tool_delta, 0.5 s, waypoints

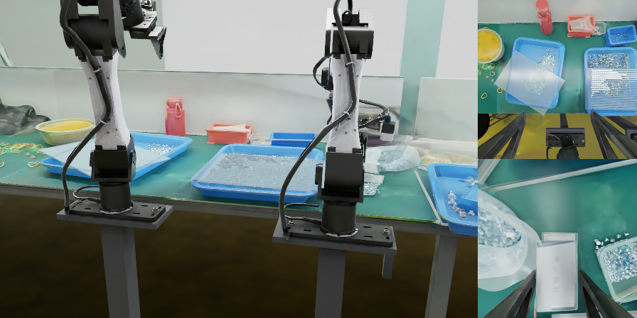R 320 379 1145, 36 93 -9, -35 4 -93, 58. L -243 94 1163, 10 88 46, 97 1 -23, 92. Camera 418, 0 30 95, 100 0 0

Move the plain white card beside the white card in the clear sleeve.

R495504521495503500511 L500500500500500500500
